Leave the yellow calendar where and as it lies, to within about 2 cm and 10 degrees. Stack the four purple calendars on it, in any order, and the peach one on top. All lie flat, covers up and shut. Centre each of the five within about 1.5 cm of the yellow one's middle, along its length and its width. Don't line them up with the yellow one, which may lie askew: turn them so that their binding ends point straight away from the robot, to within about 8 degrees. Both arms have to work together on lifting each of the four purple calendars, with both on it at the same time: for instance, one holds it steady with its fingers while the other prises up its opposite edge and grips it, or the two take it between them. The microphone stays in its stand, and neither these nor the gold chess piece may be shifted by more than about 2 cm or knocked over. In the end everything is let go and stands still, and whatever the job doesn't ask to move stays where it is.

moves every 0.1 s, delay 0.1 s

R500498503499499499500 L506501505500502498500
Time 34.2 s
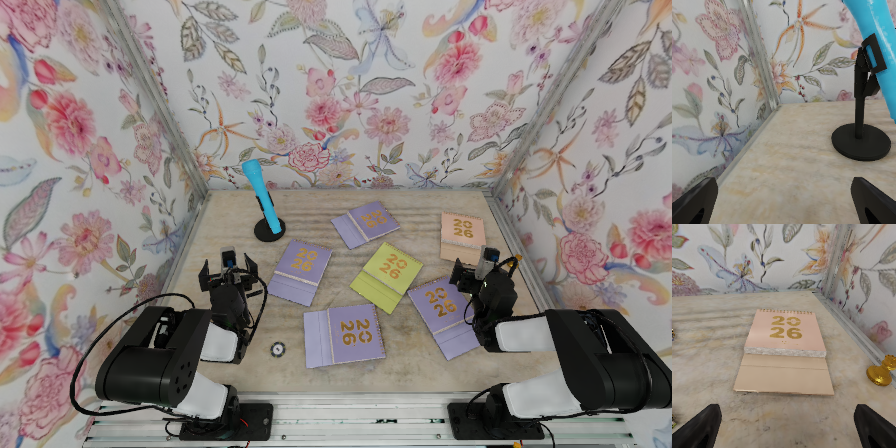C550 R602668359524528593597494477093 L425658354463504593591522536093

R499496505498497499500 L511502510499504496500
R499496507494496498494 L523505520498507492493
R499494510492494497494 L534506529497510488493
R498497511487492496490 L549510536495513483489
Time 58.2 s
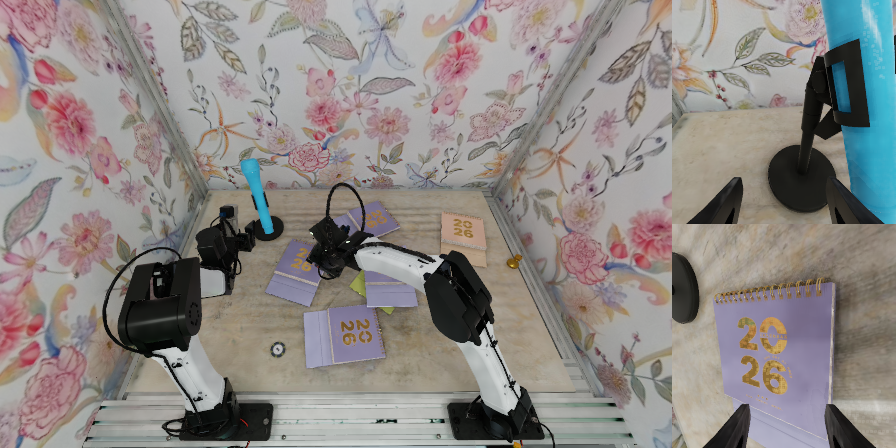C550 R487680365462584538580551468052 L429662390511520597599498489058

L499513504
L499511504
L499511504
L499509504
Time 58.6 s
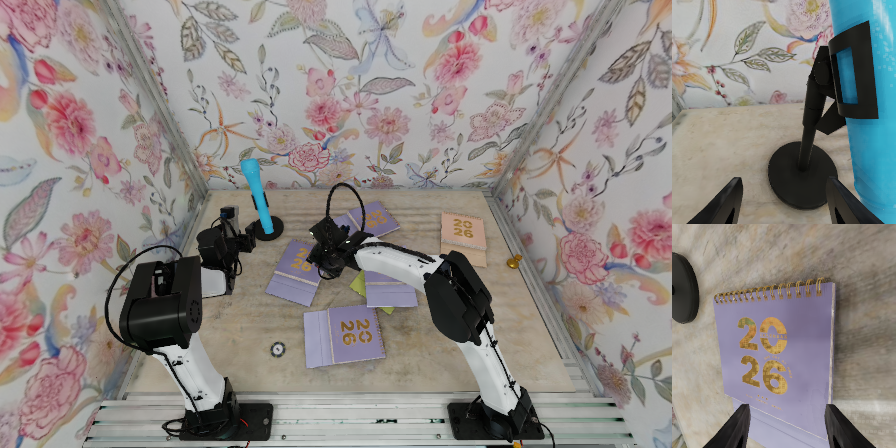C550 R487680365462584538580551468052 L429664390511521597599498489058

L500504503
L500500502
L501498501
hold
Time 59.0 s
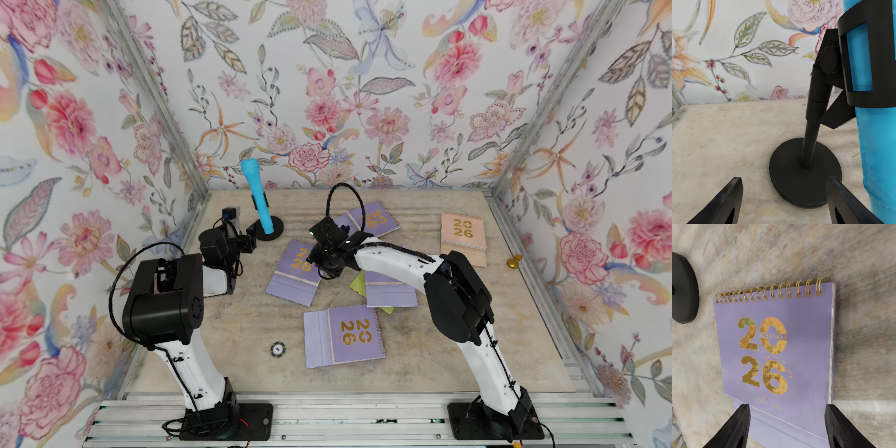C550 R487680365462584538580551468052 L429666391510523597599499490058

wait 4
L503499498
L507498496500500499500
L510497495501500499500
L512495494
L511494494502500499500
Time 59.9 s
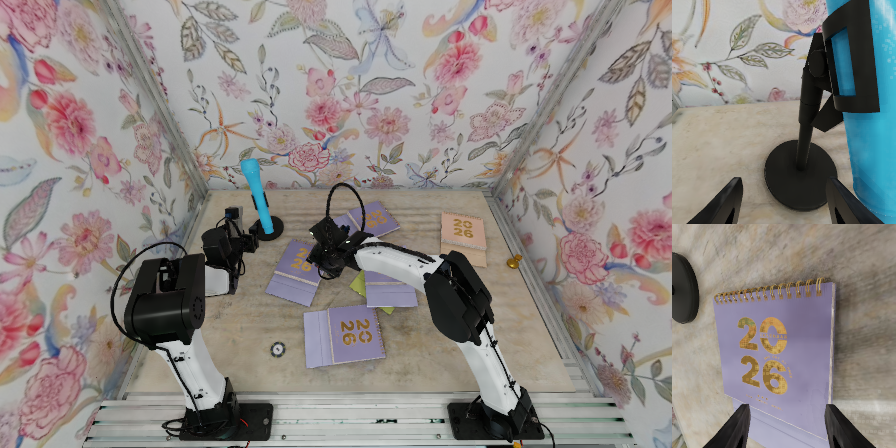C550 R487680365462584538580551468052 L431666391511522597599500489058

L509492494
L507491495
L507492495
L508492495
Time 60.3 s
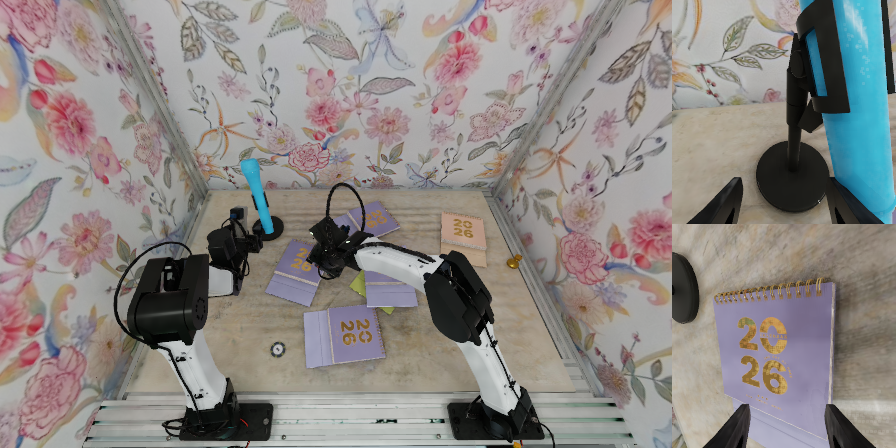C550 R487680365462584538580551468052 L434666391511521597599501489058

L509493495
L508497496500500498500
L508502498499500499500
L506502498
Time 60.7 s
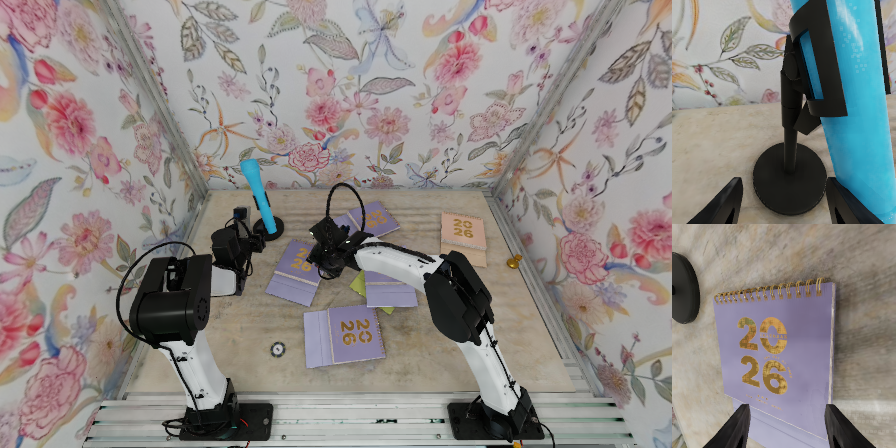C550 R487680365462584538580551468052 L436666391510521597599501489058

L504501497
L502501497
L502501497
L502501497
L502501497
L502501497
L502501497
L502501497
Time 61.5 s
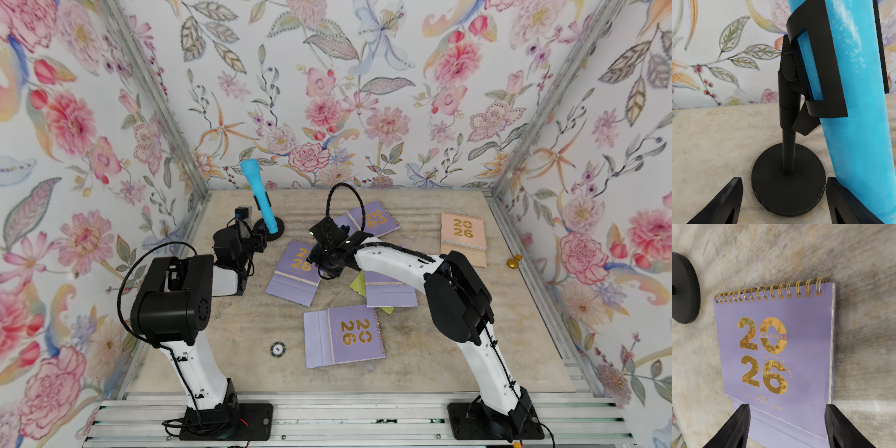C550 R487680365462584538580551468052 L437666391510522597599501490058

L501501498
hold
L500498499
hold
L500498499
L500497500
L500497500
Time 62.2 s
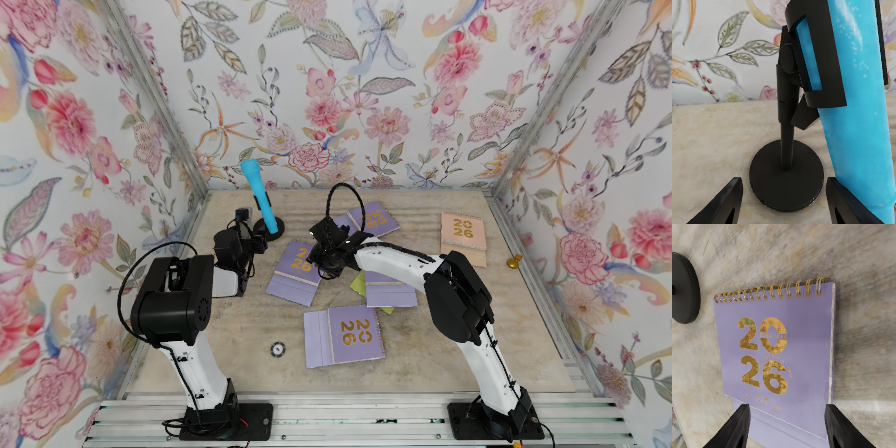C550 R487680365462584538580551468052 L437667391510522597599500490058

hold
hold
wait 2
R501478498500498502500 L498500497500501500500
R503455496500495503500 L497500493500503499500
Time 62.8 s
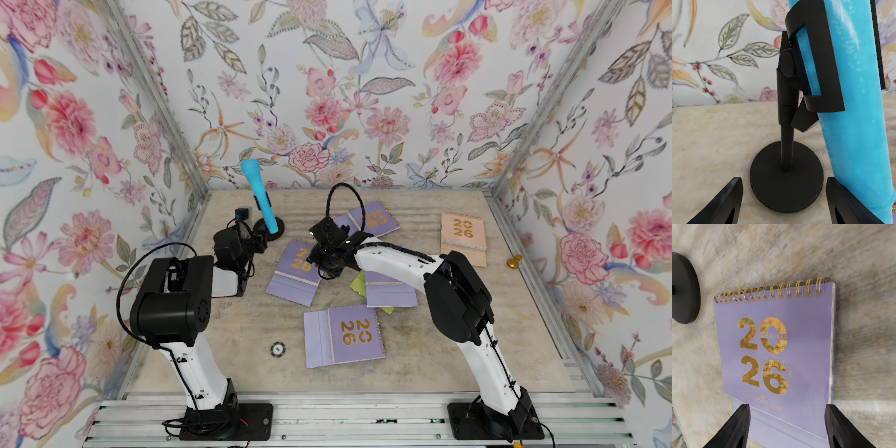C550 R487680365462584537580551468052 L437666391510522597599500490058

R506448498500494503500 L495500487500503500500
R510445501501494502500 L494500483
R513451501502493502500 L492503478498502500500
R516462502502492500500 L492505475495502499500
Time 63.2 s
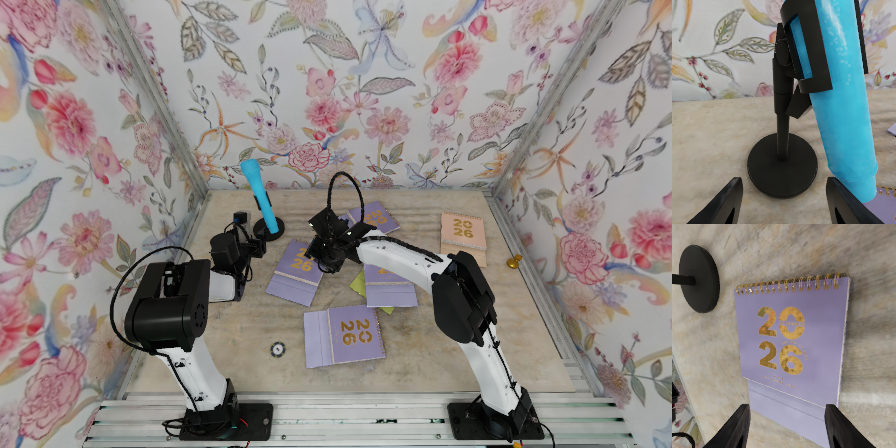C550 R486671364458584534580552471052 L437667386513524596599498487058

R519478499500490498500 L495505472492504496500
R519487497500489498500 L499508469489506493500
R518489497500488499500 L504513467484509491500
R518489498501488500500 L509519466480512489500
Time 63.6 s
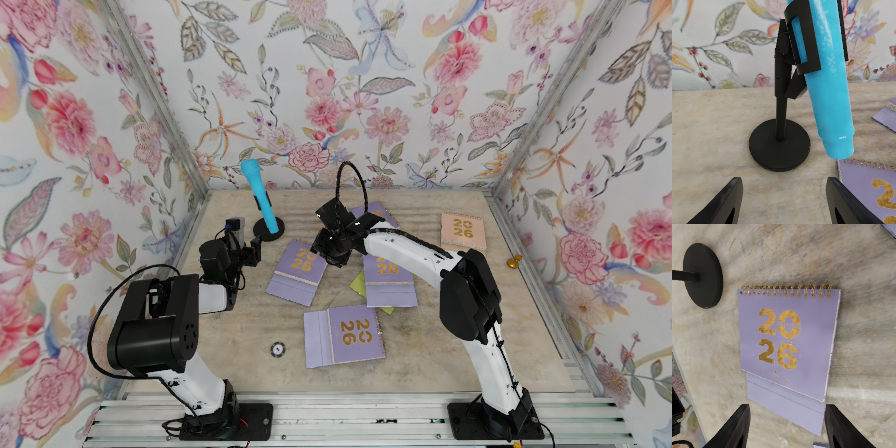C550 R490669365458586530583550476052 L436665377517528594598494484058

R517488498502487500500 L515519471478514489496
R517488498502487501500 L519519474477516488500
R514488499504487502500 L524527477474517487500
R512489501505487504500 L527532480473517486500
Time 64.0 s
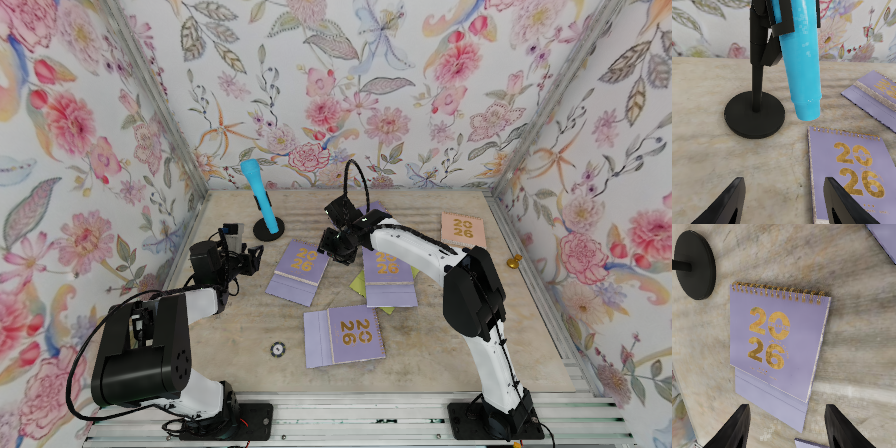C550 R494670366456586525586549484052 L440668369532541585594480474054

R511492501505488504500 L530533483473517486500
R509493502505488505500 L532535485473517487500
R507493502505490504500 L530535490475515488500
R506492502505491504500 L530532492478514489500
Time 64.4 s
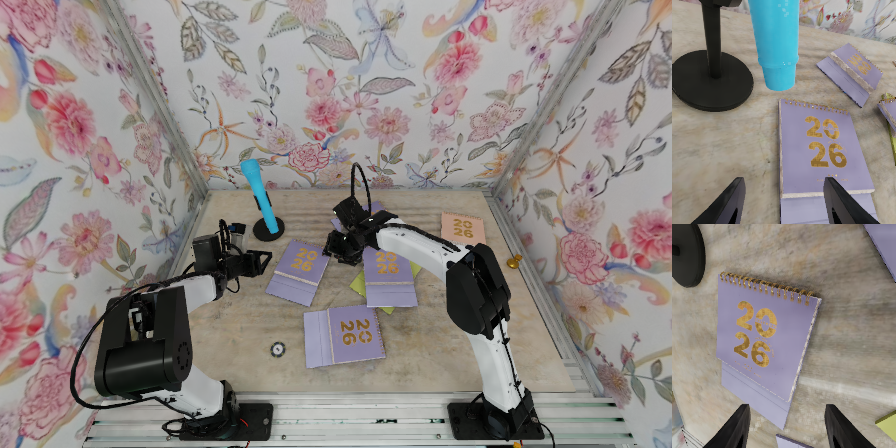C550 R498674366453586520587549491052 L447673366549553569586462467054

R503493503505494503500 L523526495483510492500
R502497503504496502500 L516520497488506494500
R502495502504497502500 L509513497492503496500
R502495502503498501500 L505510498495502497500
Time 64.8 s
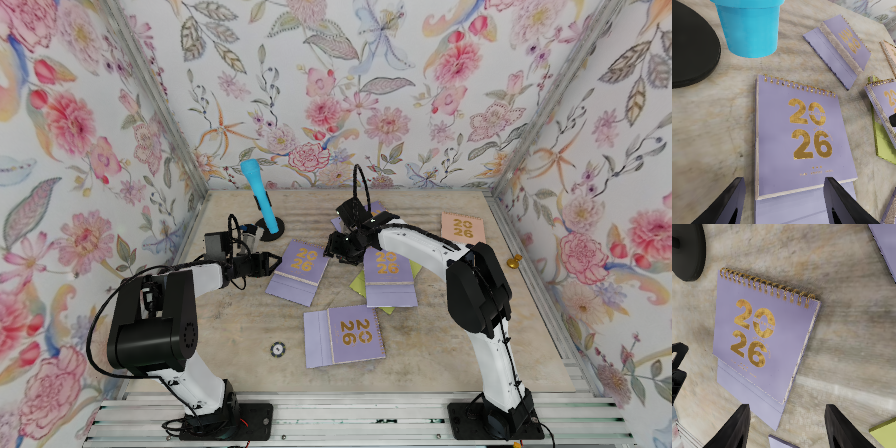C550 R498675367451585519586550496052 L454679365558558556581451466054

R503496501502498501500 L503509500496501498500
R503495501 L503508500496501498500
R503495501 L503508500496501498500
R503495501 L502508500496501498500
